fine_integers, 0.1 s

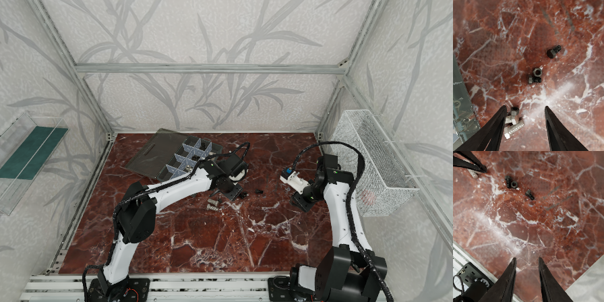R 258 -311 154, 27 27 -93, 69 -72 -1, 31. L 337 -86 88, 30 -26 -92, -68 -73 -1, 55. Camera -118 -62 888, 64 0 -77, 0 -100 0
25830,-31054,15402,-27316,-11015,-5306,3107,33680,-8565,8777,27407,-10815,5812,5463

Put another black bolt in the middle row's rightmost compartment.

25844,-31048,15392,-27324,-11021,-5301,3080,33313,-10154,8217,27038,-10948,6015,5581
